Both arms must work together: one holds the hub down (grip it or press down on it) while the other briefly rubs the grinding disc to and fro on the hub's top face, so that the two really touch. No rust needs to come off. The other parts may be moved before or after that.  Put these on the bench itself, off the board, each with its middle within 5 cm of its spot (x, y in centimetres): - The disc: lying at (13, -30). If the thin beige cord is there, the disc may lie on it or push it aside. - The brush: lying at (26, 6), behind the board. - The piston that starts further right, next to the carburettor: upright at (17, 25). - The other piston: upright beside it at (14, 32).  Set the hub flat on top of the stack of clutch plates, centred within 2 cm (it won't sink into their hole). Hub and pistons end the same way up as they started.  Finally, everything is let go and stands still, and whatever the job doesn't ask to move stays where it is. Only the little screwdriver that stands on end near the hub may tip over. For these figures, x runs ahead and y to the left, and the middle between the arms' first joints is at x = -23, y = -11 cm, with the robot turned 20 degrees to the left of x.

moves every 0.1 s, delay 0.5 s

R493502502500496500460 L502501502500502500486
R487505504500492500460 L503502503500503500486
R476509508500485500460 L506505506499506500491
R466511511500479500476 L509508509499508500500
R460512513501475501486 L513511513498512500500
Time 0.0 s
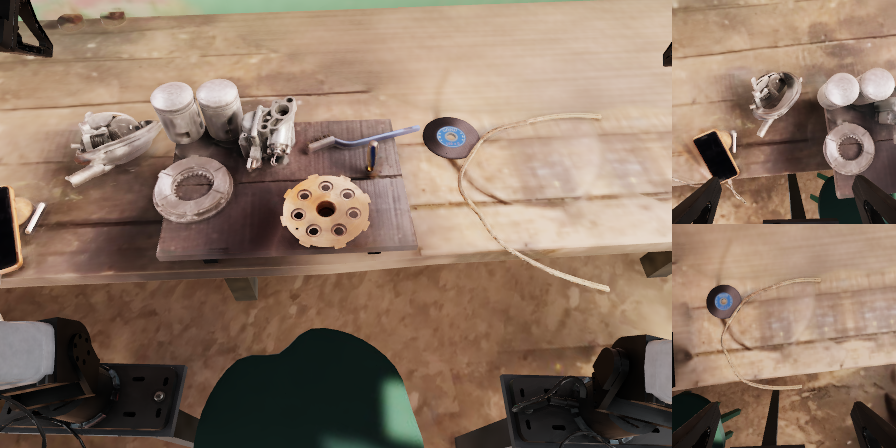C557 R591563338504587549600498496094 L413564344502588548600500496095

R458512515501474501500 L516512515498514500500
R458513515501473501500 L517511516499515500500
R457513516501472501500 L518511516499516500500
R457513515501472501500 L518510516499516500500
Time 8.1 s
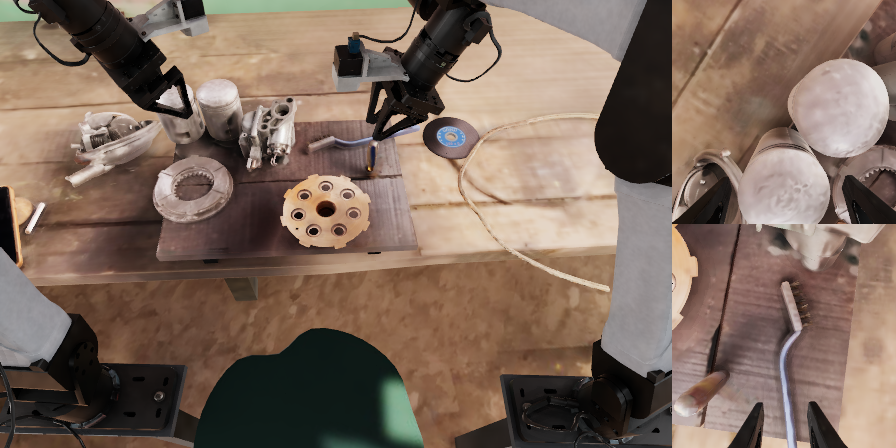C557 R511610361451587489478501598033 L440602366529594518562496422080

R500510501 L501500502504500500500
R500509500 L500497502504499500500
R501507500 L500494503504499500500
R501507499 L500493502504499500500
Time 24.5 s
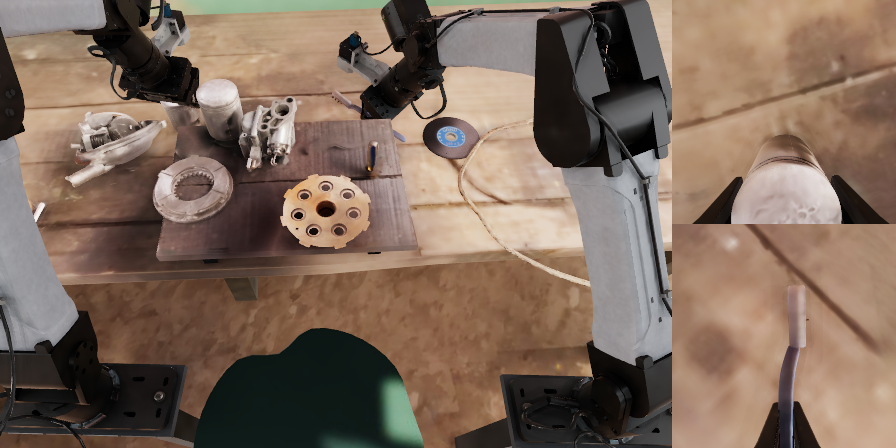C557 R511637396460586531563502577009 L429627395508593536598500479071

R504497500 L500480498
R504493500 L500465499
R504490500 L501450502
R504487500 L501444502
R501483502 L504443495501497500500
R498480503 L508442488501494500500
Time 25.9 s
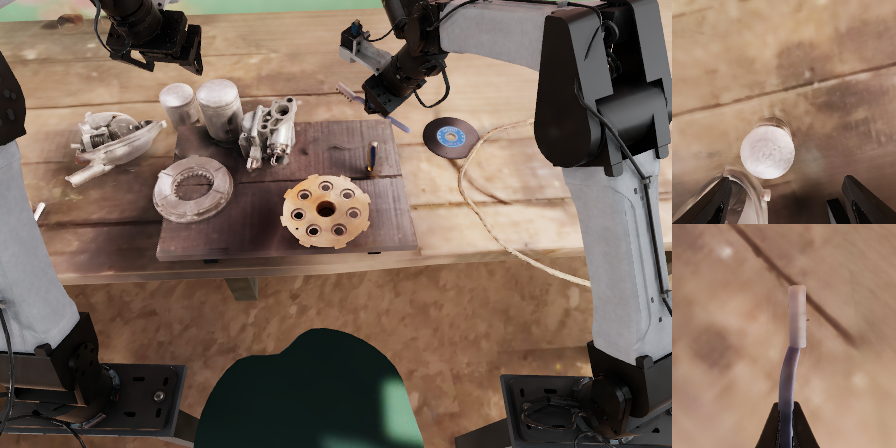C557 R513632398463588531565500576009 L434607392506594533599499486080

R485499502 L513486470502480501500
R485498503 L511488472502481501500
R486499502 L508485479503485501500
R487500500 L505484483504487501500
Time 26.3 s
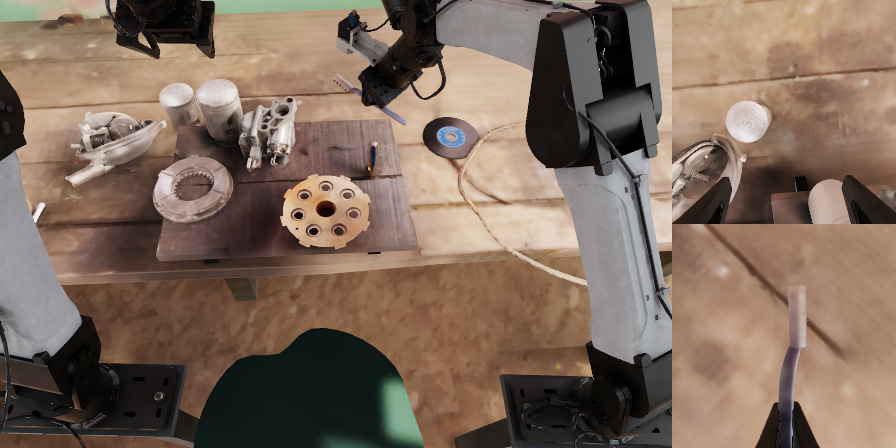C557 R511631400463587532566500575009 L443596386501594534600499499080

R487500500 L502484484504488501500
R487500500 L501484485503489501500
R487499501 L501484486503491501500
R488499501 L499484487504493501500
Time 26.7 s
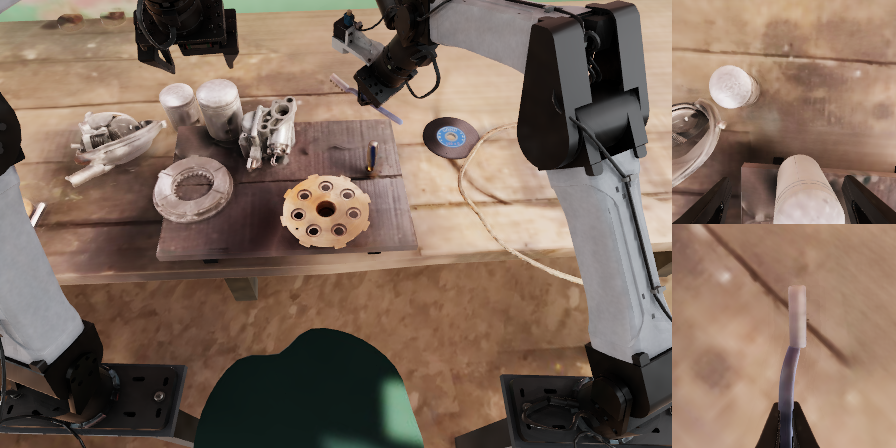C557 R509631401464588532566500575009 L451596377495595532599500516080

R488499501 L497484489504494501500
R488499501 L497484489504494501500
R488499501 L499483490504494501500
R488499501 L499484490503495501500
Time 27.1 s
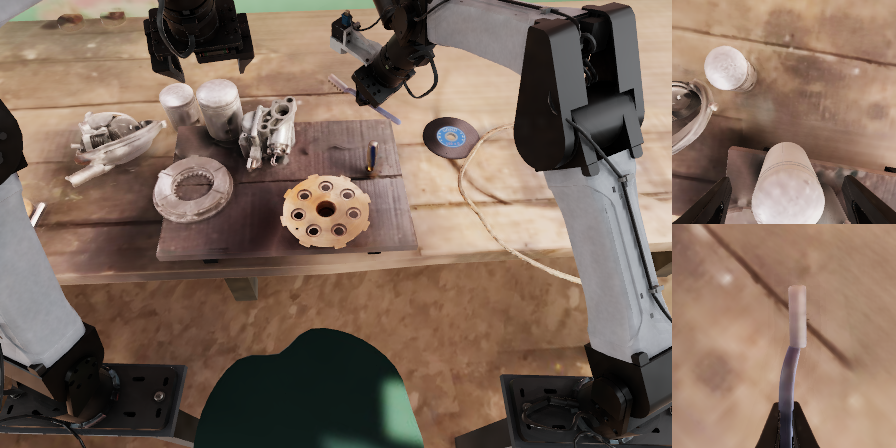C557 R509631401464588531566500575009 L454596374492595531597501524080

R488499501 L497484491503496501500
R488499501 L494484493503497501500
R488499500 L492484495503498501500
R489499500 L493484495503498501500
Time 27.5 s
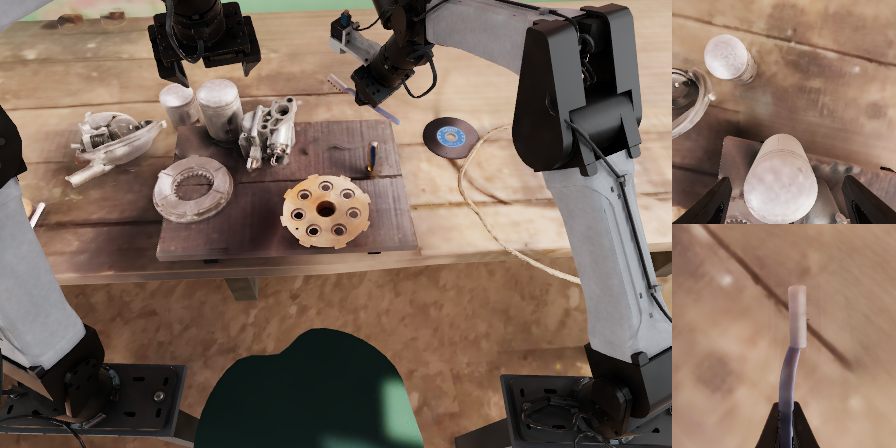C557 R509631401464588531566500575009 L456596372490594531596501528080

R489499500 L493484496504499501500
R489499500 L493484496504499501500
R489499500 L493484496504499501500
R489499500 L493484496504499501500
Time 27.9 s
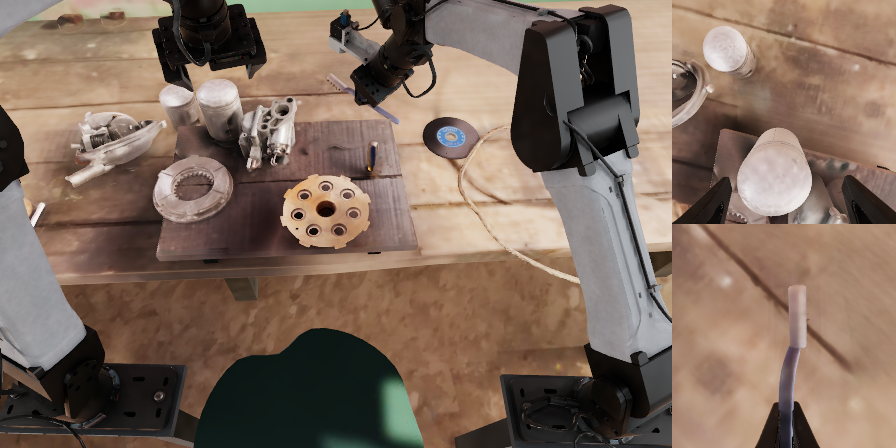C557 R508631401464588531566500575009 L457596371489595531595501531080

R489499500 L493484496504499501500
R489499500 L493483496504499501500
R489499500 L493483497504499501500
R489499500 L493483497504499501500
R489499500 L493483497504499501500
R490499500 L493483497504499501500
R493500499 L493484497504499501500
R497500500 L494485497503499501500
L496490497
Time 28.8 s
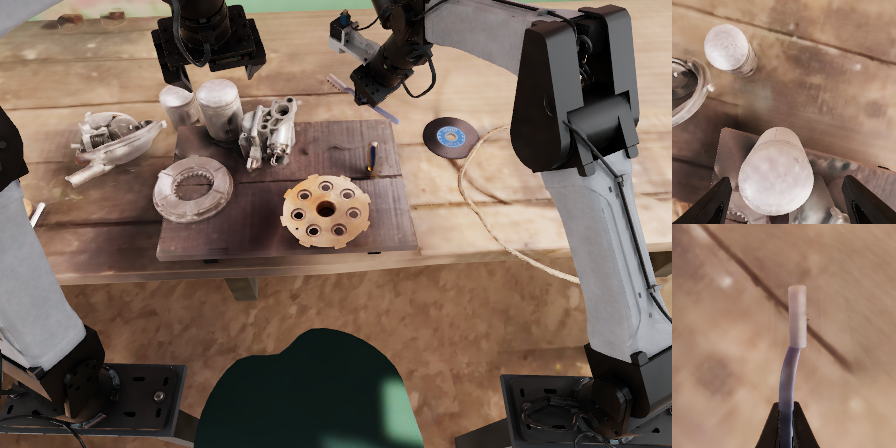C557 R508631401464588531566500575009 L457596370489595530595501531080

L497494498
L498495500
L498495500
L498495501
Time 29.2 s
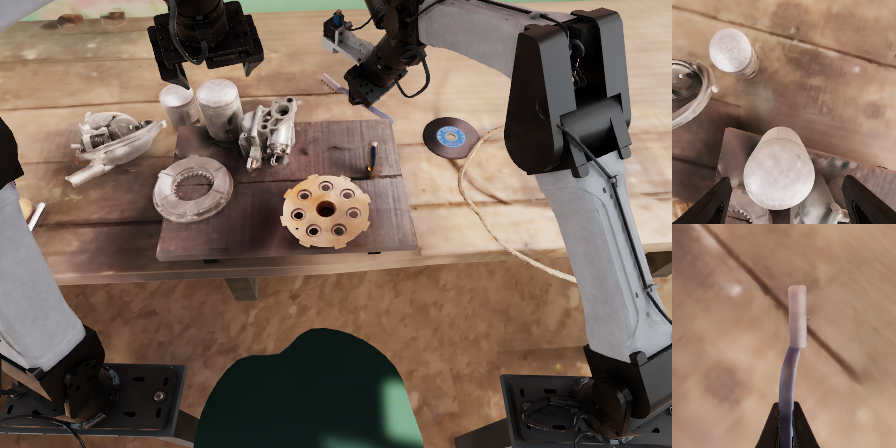C557 R505631401463587531565500576009 L456593370489594533595500532080

L499495501
L499495501
L499495501
L499495501
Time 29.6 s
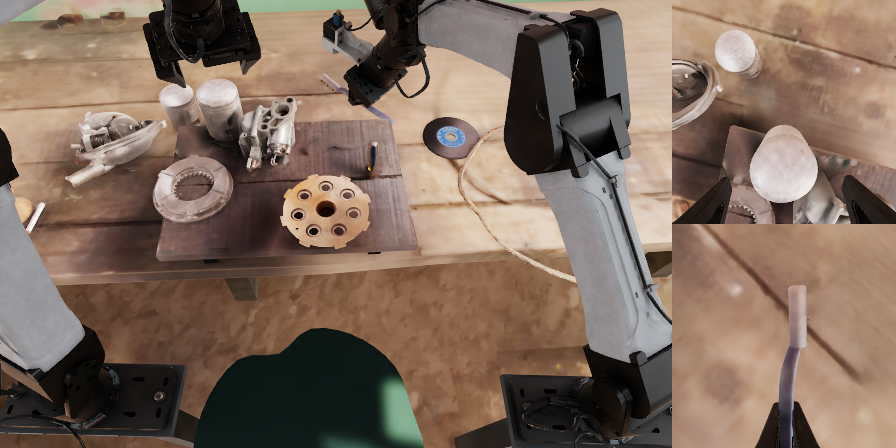C557 R505631401463588531565500576009 L455593369488594532595501532080

L499495501
L499495501
L499496501
L499497500
L499498500
L499498500
L500498500
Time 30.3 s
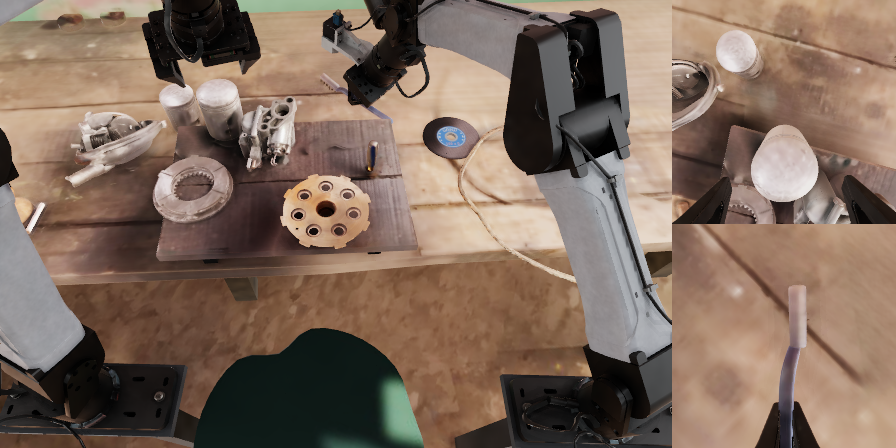C557 R505631401462587531565501576009 L455593370488594533595501532080

L500498500
L499498500
L500498500
L500498500
L499498500
L500498500
R500506500 L499507501
R500512500 L499517501
R500519500 L499528501
R501526500 L499534502
R501526499 L500527504
R500522500 L502518506504501498500
R500512501 L503507507505501498500
R500510500 L502501506504501498500
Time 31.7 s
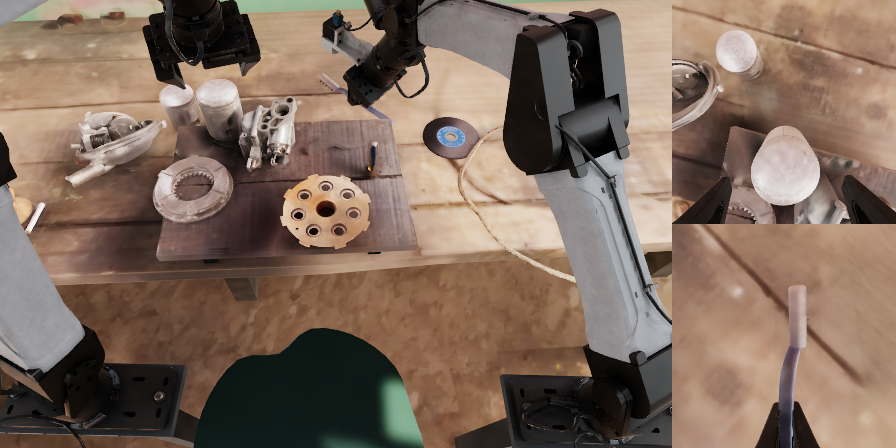C557 R505632401462587531565501576009 L455596369487594532595502532080

R501510498500500499518 L501499504503501499462
R502509497500500499518 L501500502502501500462
R502509497499500499514 L500501501501501500479
R503509497 L500501501501501500486
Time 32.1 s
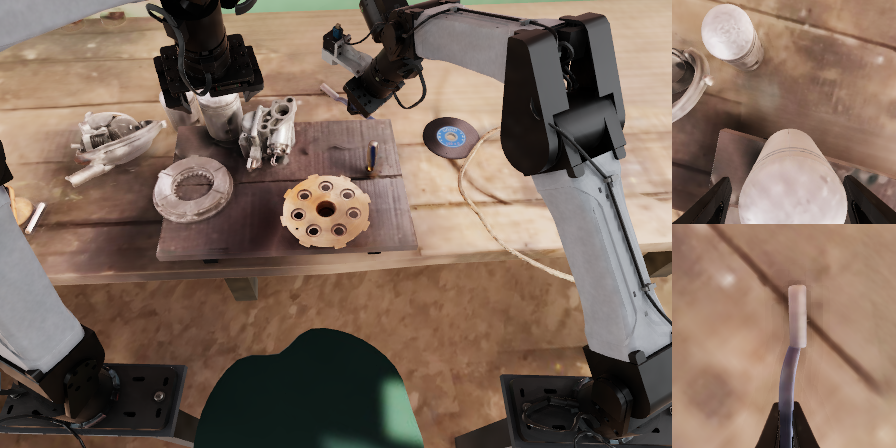C557 R505637401462587531565501576009 L455604368487594531595503532080

R503509496 L499501501501501500486
R503509496 L500501501501501500486
R504498497 L498494502
R505486498 L497488503
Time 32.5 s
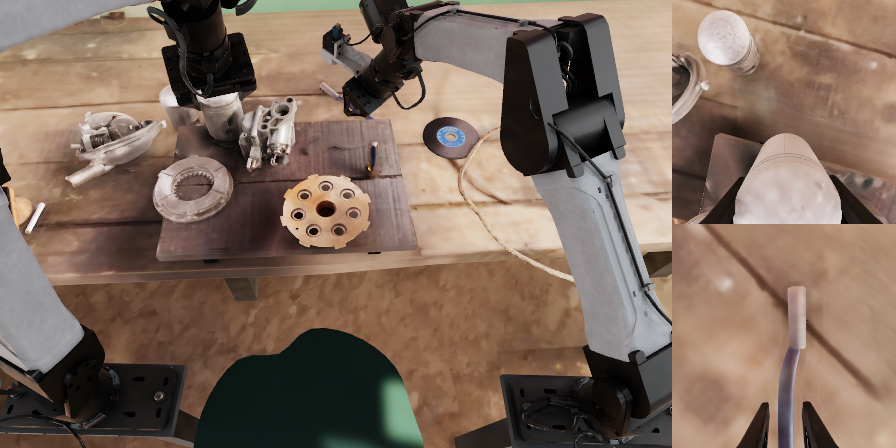C557 R505637402461586532565500576025 L455604369488594533595501532057

R511473496497504498500 L496481503
R515462495497507498500 L496475505
R523468491494514498500 L495479505
R530470489493519498500 L494486503
R534469489493524498500 L495494501
R537471488493526498500 L497498501
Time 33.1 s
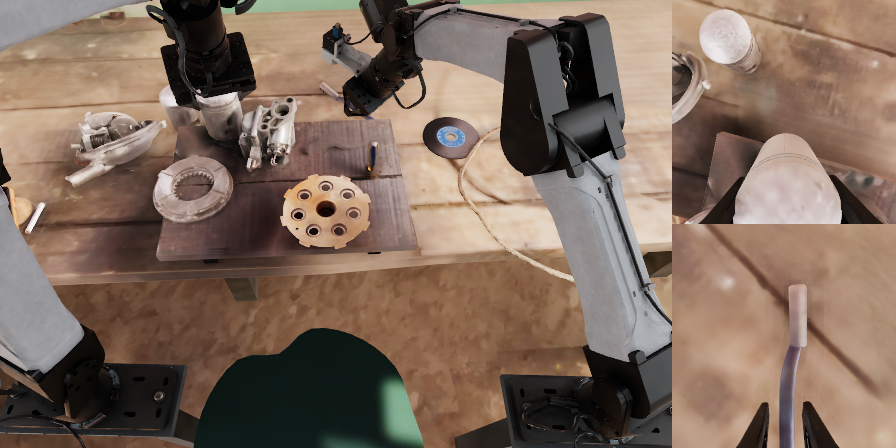C557 R505636402462587531565501576025 L455603369487594532595502532057

R537474487493527497500 L498498503
R537478486492527497500 L499498504
R536480484492527497500 L499498505
R536481483492527497500 L500498505
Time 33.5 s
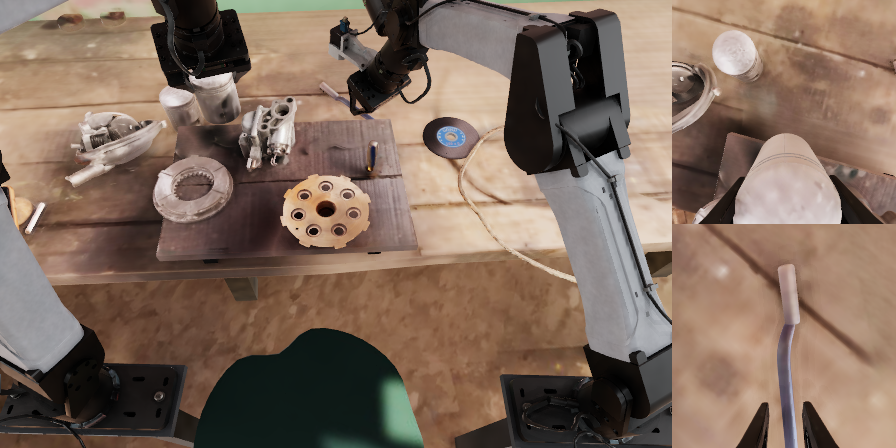C557 R510633398468591527574507566025 L454597370488593534595501532057

R535480481492527497519 L500498505
R533480481492527496519 L500498505
R532480480492527496511 L499498505
R531481478492527496500 L499499505
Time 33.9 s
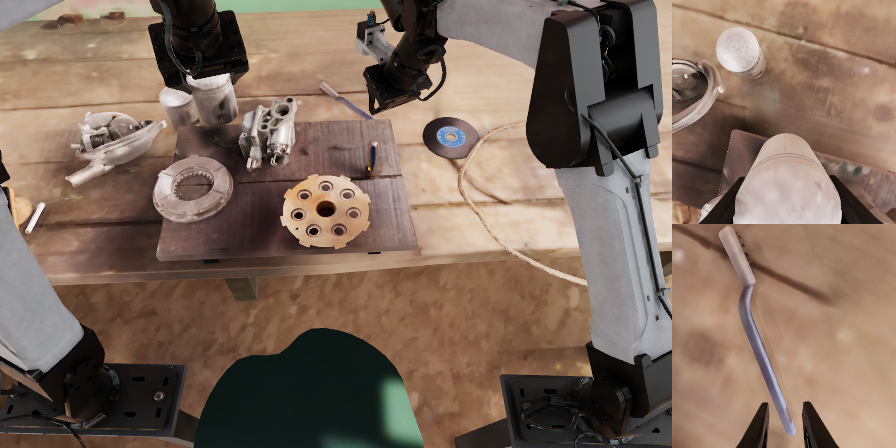C557 R518631394475594525587511548025 L454597369487594533595502532057

R530483476492527496500 L500499505
R529483475492527496500 L500500504
R528483475492527496500 L500500504
R528483474492527496500 L500500504
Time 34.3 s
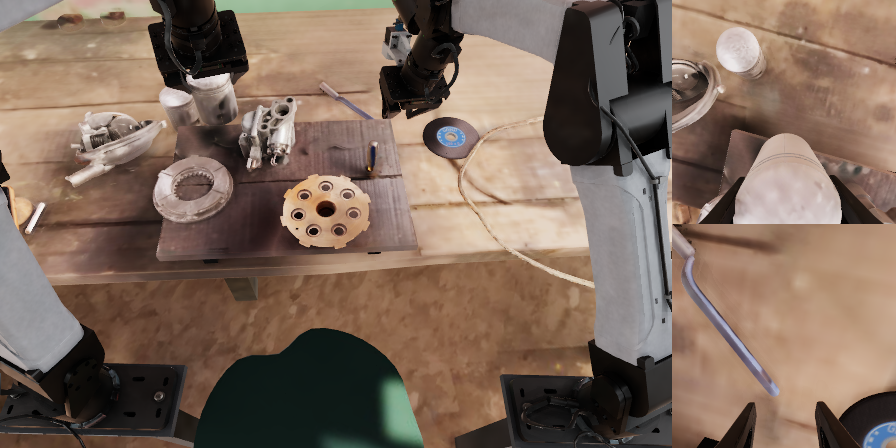C557 R525631389482597519596513524044 L454597369487594533595502532057

R528484474492527495500 L500500504
R528484473491527495500 L500500504
R525489475491527495500 L500500504
R522494476492525495500 L500500504
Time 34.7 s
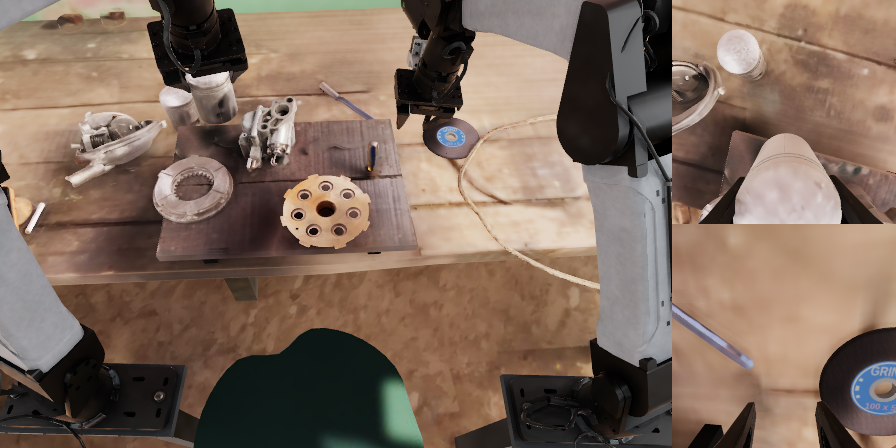C557 R531630382488599512599512499044 L453596370487594533595501532057

R518494481494519496500 L501500504
R513495485496514496500 L501501503
R510494490498511497500 L502501502
R508496491498509497500 L502502502
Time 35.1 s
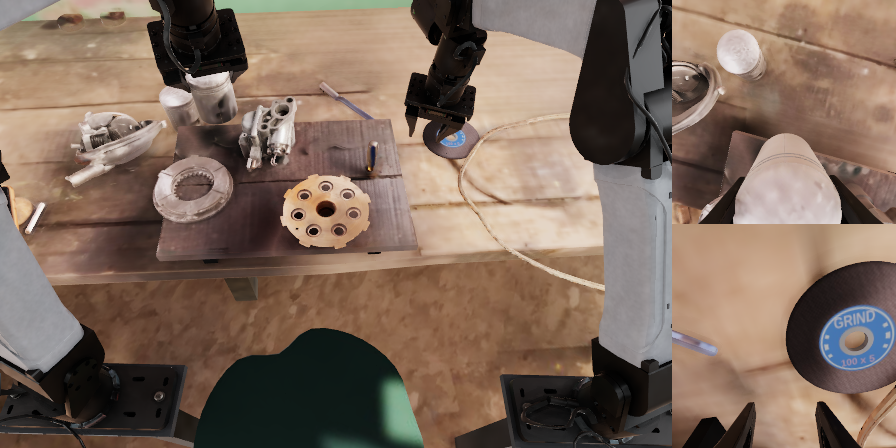C557 R536630376492600504596508473044 L453596370487594533595502532057

R508498491498508497500 L502502502
R507499492499507497500 L502502502
R507501492498506497500 L502502502
R506502493498506497500 L502502502
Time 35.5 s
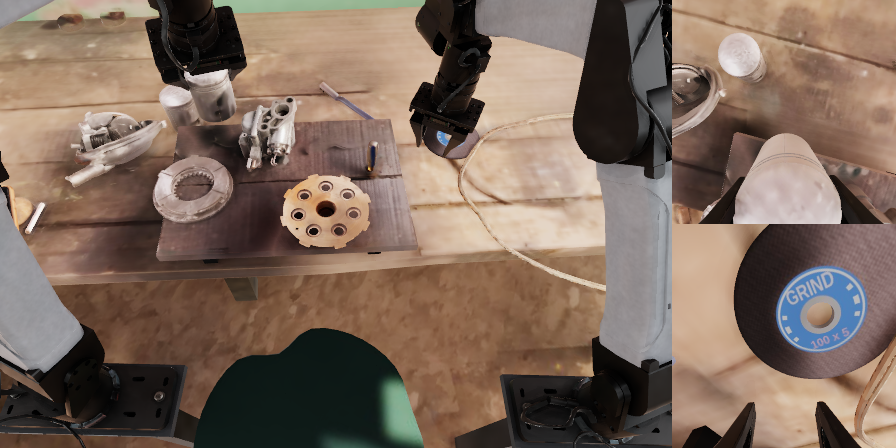C557 R539633371495600497589503455044 L453596370487593534595501532057

R505501495499504498500 L502502502
R505500495499503498500 L501502501
R505500495 L501502501
R506500494499501497500 L501502501
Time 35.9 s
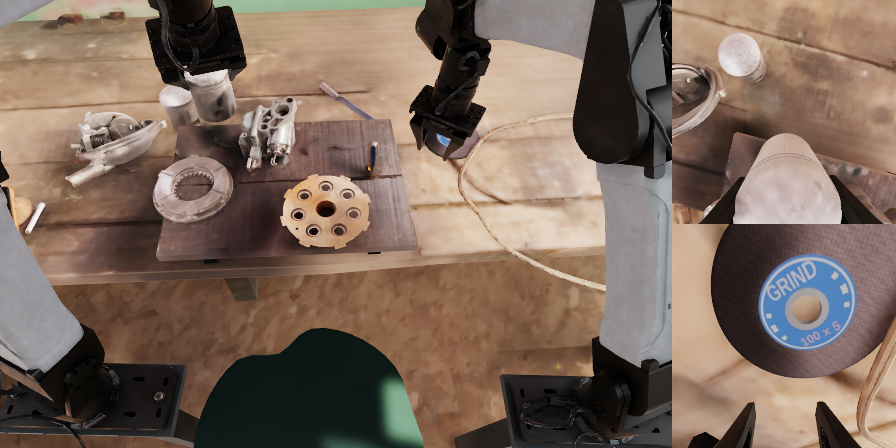C557 R539634370495600496586502449044 L453596370487593534595501532057

R506500494 L501502501
R506500494 L501502501
R506500494 L501502501
R506499494 L501502501
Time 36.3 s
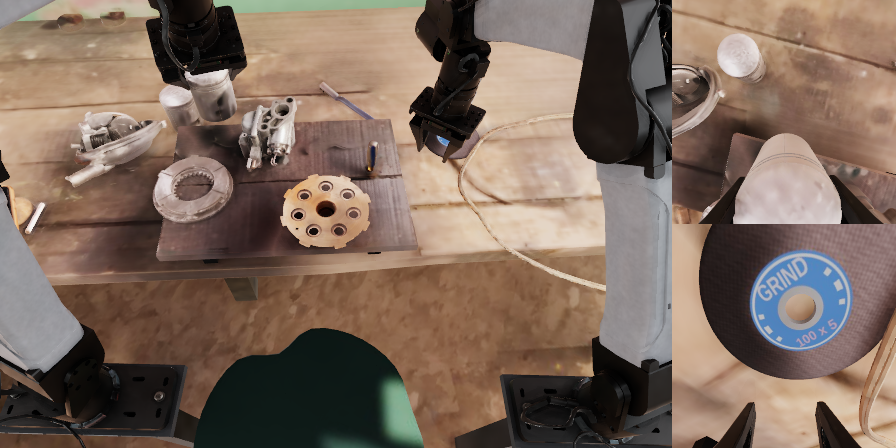C557 R539634370495600496584502446044 L453596370488593534595501531057

R506498495 L501502501
R505497498 L501502501
R505496498
R504496498
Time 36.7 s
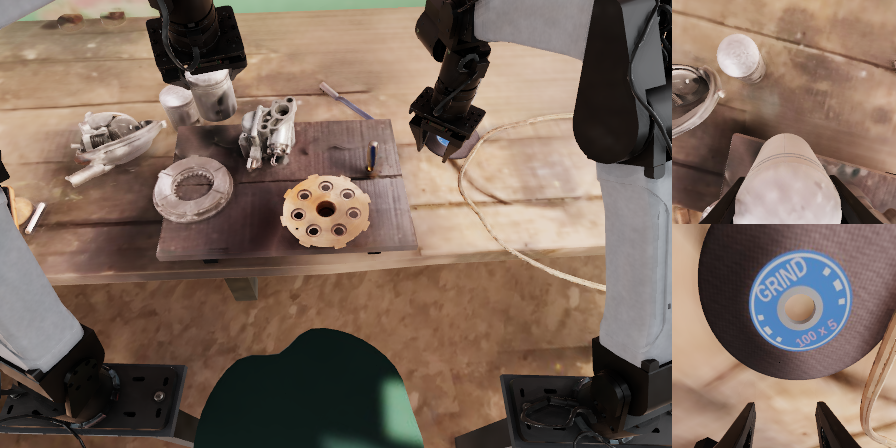C557 R539634370495600496584502445044 L453596370488593534595501531057

R504496498
R504496498
R505496498
R505496498
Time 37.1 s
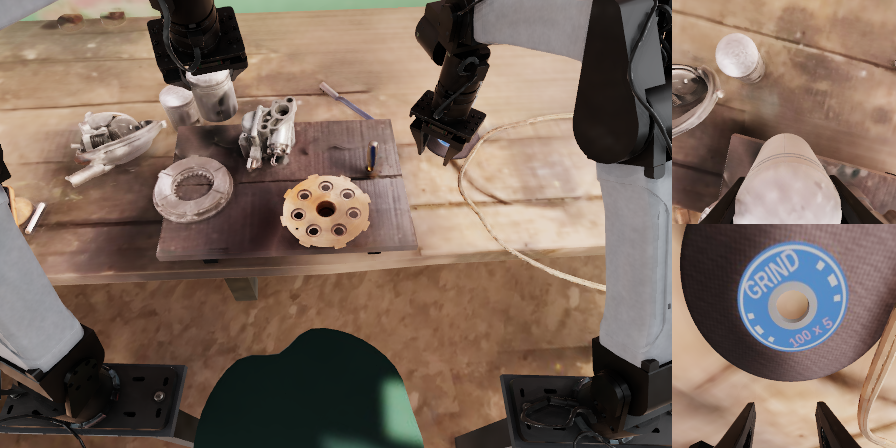C557 R539635369496600495584501445044 L454596371488593534595501531057

R504496499
R503495499
R502495499
R502495499 L500500505500503500490
R503495499 L500500511500507500490
R503495499 L500500522500514500490
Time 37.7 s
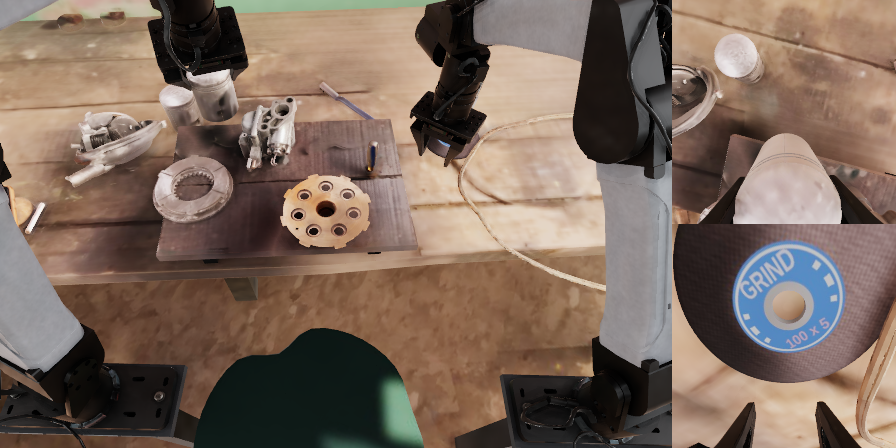C557 R540635369497600494584500445044 L454596371488593534595501531057

R503495499 L501499531500520499490
R502495499 L503498536501524499490
R502495499 L505498537501527499490
R502495499 L506499535501528500490
R502495499 L507499534501529500490
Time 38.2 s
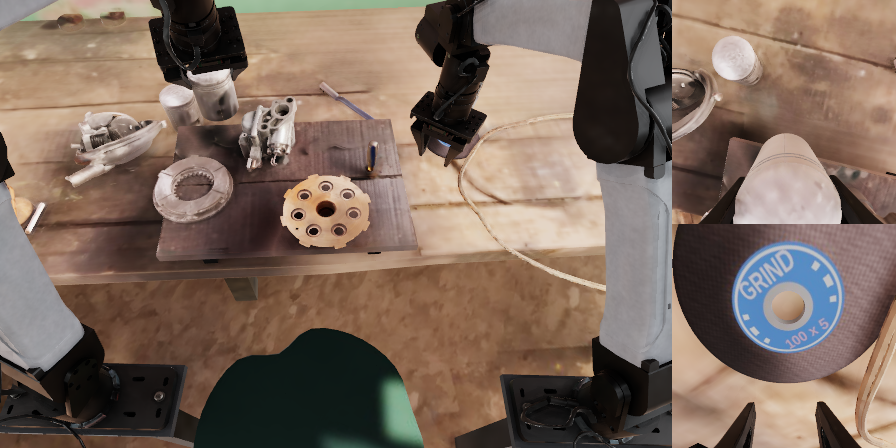C557 R540635369497600494584500445044 L453597372489594533596501528057

R502495499 L507509530500528500490
R502495499 L506519525499527500490
R502495499 L506532514499522499490
R501495499 L506540508500518499490
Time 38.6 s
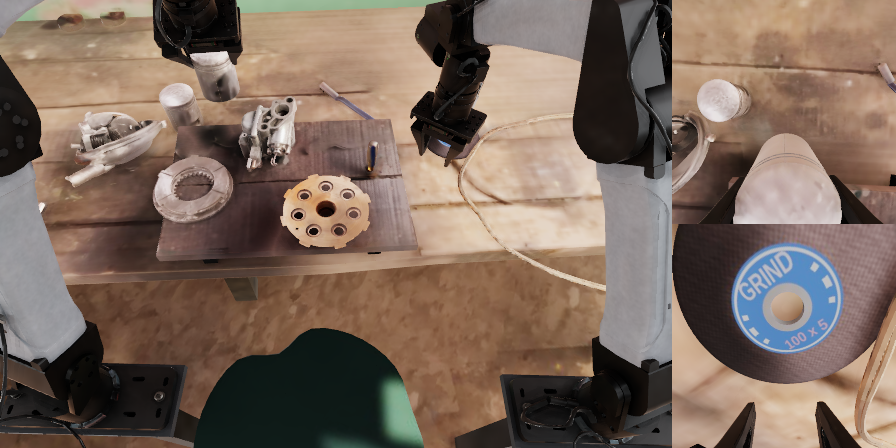C557 R540635369497600495584500445044 L453597384497594535600500509057

R501495499 L507541504501514498490
R500495499 L507538503502512498490
R500495500 L507529507505509497490
R500495500 L506524508505507497490
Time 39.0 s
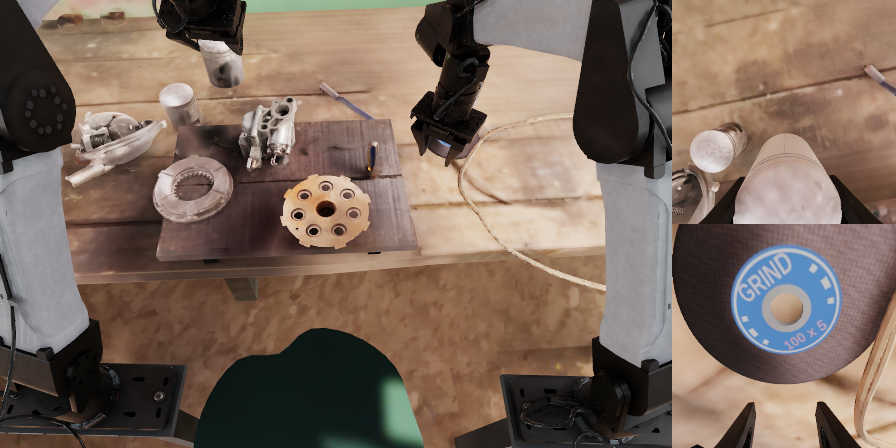C557 R540635369497600495584499445044 L453601394504594534599501484057

R500495500 L505515507505505497490
R500498501 L505512507504504497490
R500500501 L504512505503503497490
R500501502 L504513503502503497490
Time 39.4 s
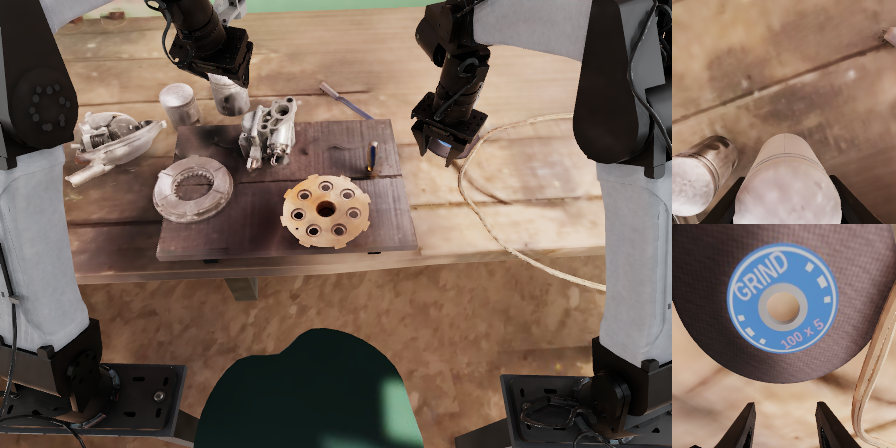C557 R540635369498600494584499445044 L453617393508595530596501470057

R499502503 L503515501501502498490
R498503504 L503514500
R498504504 L504514500
R498506505 L503514499
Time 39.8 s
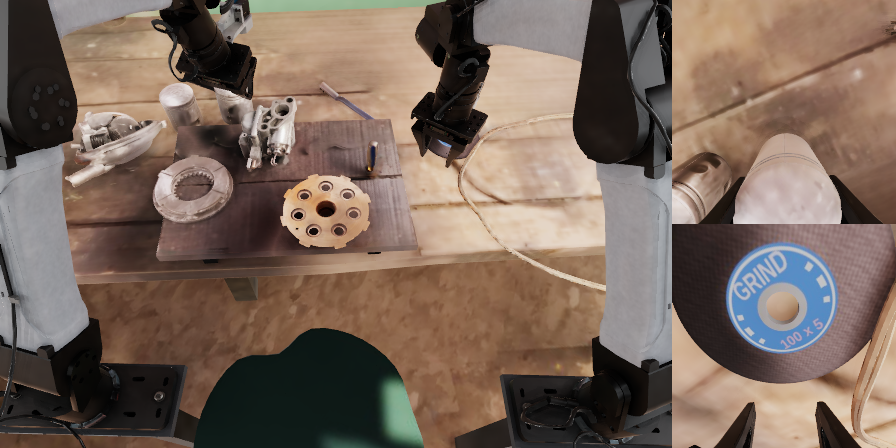C557 R540636369498600494584498445044 L454621395510594533594501467057

R498508505 L503514499
R499507504 L503512499
R499507503 L503509499
R499507502 L503506499
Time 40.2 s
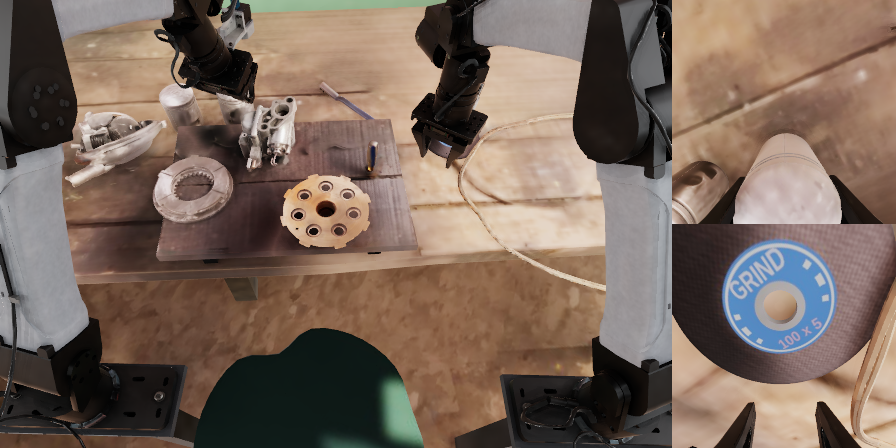C557 R540636368498600494584498445044 L454624395511594533594501466057

R499507502 L503506498
R499507502 L503506497
R500506502 L503506497
R500506501 L503506497
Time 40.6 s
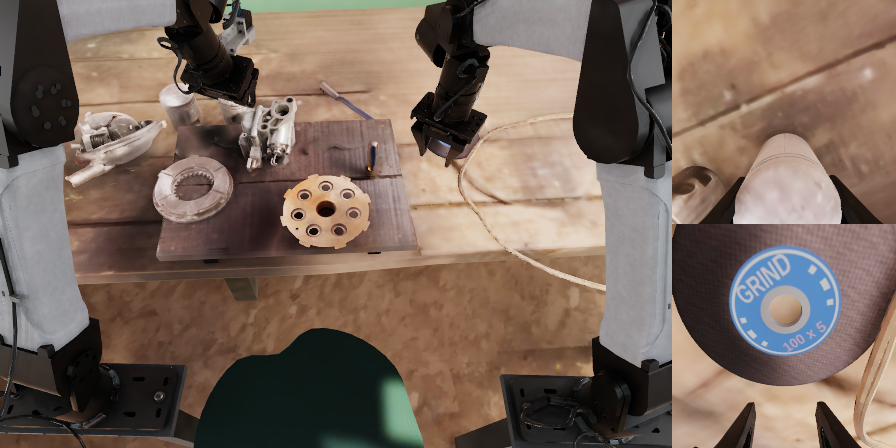C557 R540636369498600495584499445044 L454626395511593534594501466057

R500506501 L503506497
R500506501 L503506497
R500506501 L503506497
R500506501 L502505496
